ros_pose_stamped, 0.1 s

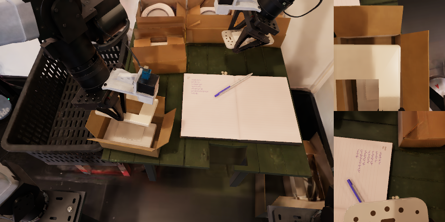R 396 -128 148, -4 51 -86, 99 10 2, 66. L 175 120 137, -16 -29 -94, -98 18 11, 15. Camera -65 -11 550, 52 7 -85, 8 -100 -4
right_pose: {position: {x: 0.3965, y: -0.1276, z: 0.1481}, orientation: {x: -0.645, y: -0.717, z: -0.185, w: 0.192}}
right_gripper: {position: 0.0658}
left_pose: {position: {x: 0.1751, y: 0.1205, z: 0.1371}, orientation: {x: 0.638, y: -0.752, z: 0.059, w: 0.155}}
left_gripper: {position: 0.0151}

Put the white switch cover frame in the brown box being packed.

right_pose: {position: {x: 0.3965, y: -0.1277, z: 0.1482}, orientation: {x: -0.644, y: -0.717, z: -0.184, w: 0.193}}
right_gripper: {position: 0.0599}
left_pose: {position: {x: 0.1730, y: 0.1192, z: 0.1439}, orientation: {x: 0.648, y: -0.745, z: 0.085, w: 0.138}}
left_gripper: {position: 0.0092}
